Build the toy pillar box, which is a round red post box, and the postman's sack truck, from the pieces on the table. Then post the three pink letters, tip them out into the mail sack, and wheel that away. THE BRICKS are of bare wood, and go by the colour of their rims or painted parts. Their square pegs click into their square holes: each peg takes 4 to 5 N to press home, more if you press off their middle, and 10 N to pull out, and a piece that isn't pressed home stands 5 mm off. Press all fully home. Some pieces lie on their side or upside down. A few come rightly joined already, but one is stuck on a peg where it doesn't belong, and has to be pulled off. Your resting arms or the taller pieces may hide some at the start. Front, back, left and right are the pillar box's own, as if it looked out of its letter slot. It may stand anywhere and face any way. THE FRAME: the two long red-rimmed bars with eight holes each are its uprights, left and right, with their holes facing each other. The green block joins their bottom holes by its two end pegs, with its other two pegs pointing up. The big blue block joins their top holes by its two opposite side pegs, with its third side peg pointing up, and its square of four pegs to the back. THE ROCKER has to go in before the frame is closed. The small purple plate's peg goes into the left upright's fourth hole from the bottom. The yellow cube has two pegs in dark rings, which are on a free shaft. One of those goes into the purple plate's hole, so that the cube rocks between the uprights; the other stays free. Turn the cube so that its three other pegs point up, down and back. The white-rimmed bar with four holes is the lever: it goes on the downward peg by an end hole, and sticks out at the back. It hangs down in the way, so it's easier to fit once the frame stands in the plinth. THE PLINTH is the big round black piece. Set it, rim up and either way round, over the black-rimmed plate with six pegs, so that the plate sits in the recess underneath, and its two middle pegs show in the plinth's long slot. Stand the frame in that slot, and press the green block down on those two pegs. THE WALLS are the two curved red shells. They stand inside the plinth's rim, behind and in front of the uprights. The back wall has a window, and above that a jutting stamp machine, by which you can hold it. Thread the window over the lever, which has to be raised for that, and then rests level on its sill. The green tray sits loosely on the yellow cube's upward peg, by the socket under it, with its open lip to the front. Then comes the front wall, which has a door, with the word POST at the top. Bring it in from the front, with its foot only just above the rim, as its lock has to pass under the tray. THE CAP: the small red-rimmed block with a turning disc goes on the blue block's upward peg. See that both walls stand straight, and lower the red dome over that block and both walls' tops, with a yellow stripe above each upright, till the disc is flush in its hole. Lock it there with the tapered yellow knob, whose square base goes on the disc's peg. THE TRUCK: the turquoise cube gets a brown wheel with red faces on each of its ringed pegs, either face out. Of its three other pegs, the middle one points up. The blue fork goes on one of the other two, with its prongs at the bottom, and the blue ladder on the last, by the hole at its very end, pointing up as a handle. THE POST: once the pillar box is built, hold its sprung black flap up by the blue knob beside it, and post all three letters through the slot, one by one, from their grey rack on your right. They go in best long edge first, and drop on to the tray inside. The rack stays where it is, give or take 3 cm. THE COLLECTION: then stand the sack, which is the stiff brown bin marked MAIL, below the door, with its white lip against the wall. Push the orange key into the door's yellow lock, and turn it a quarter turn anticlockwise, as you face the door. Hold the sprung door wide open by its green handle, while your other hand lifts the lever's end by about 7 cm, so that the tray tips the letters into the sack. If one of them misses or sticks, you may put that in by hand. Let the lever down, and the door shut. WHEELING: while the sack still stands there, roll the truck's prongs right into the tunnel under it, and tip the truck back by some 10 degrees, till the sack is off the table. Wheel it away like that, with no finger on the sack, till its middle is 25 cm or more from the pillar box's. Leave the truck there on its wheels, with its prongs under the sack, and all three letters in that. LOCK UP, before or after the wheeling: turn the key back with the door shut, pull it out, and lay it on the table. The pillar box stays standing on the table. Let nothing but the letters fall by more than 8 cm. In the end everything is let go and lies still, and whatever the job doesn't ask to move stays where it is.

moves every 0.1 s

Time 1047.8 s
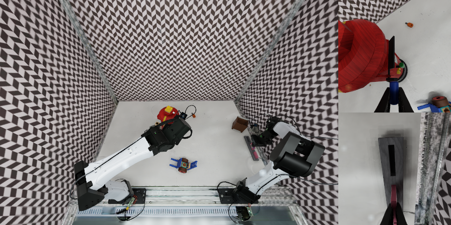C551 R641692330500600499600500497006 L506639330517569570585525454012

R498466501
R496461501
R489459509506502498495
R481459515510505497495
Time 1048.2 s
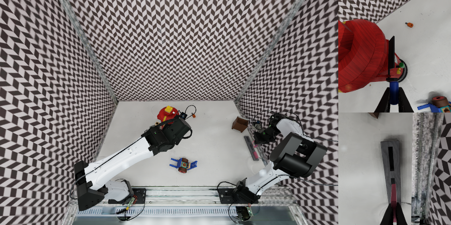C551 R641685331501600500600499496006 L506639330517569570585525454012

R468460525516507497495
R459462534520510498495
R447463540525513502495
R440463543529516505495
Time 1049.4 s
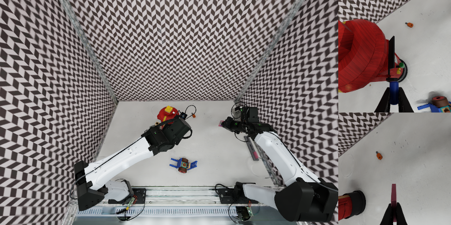C551 R580657352473574562585549479006 L506639330517569570585525454012

R433474534521501540495
R433475533520498541495
R432472524518495542495
R431468516517492542495
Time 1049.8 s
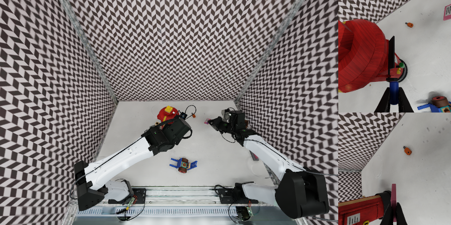C551 R560660358449554567561578483006 L506639330517569570585525454012

R432463502516488542495
R434460492514486542495
R443458483512485538495
R450457478511484534495
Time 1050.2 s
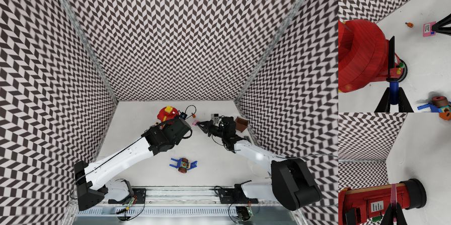C551 R544661355429533562534593489006 L506639330517569570585525454012

R460456475511485529495
R466459473510486526495
R471462473509488521495
R475463473508490517495
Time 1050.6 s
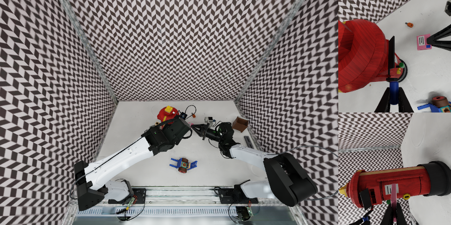C551 R532656346415513551510599492006 L506639330517569570585525454012

R478463476508493513495
R481465479508496509495
R484465484509498507495
R487465488509500506495
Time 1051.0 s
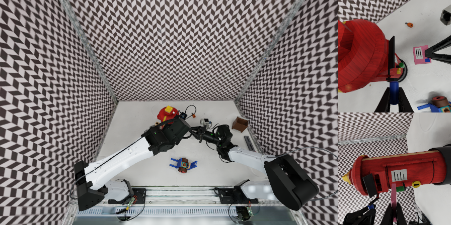C551 R525653340411508545505600492006 L506639330517569570585525454012

R490471496508502505495
R490475501508503504495
R491476504508503504495
R491476507508502504495
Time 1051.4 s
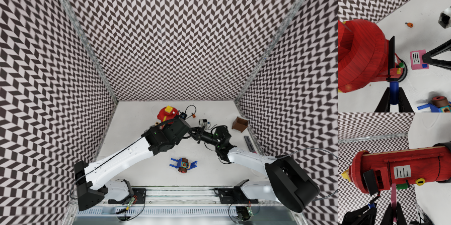C551 R522651338411507544504600492006 L506639330517569570585525454012

R491476508508502504495
R492477508508502504495
R492476506508502504495
R493476505508502504495
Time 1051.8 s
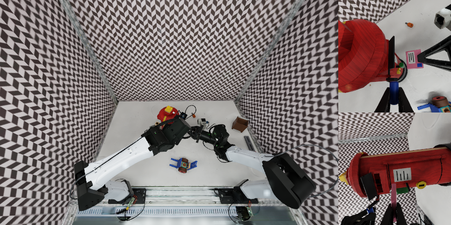C551 R520652340411507545504600492006 L506639330517569570585525454012

R494475504508502504495
R496476504508502504495
R497477504508502504495
R497477503508501504495
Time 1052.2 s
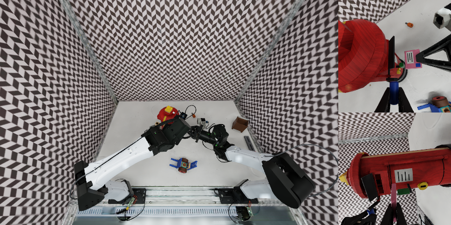C551 R520651340411507545504600492006 L506639330517569570585525454012

R497477503508501504495
R497477503508501504495
R497477503508501504495
R497476503508501504495
R497476503508501504495
R497476503508501504495
R497476503508501504495
R497477502508501504495
R498479502507501504495
R498482501507501503495
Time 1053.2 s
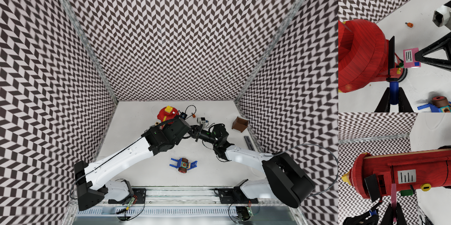C551 R520650341411506545503600494006 L506639330517569570585525454012

R498482501506501503495
R498483501506501503495
R498483501506501503495
R498483501506501503495
R498483501506501503495
R498483501506501503495
R498484501506501503495
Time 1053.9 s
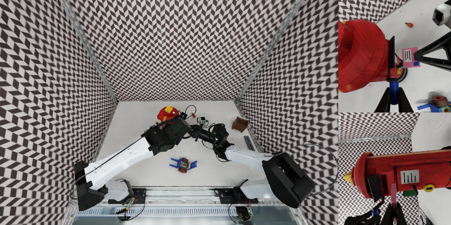C551 R519648341411504546502600496006 L506639330517569570585525454012

R499487501505501502495
R500492500503501501495
R501495500
R501496499
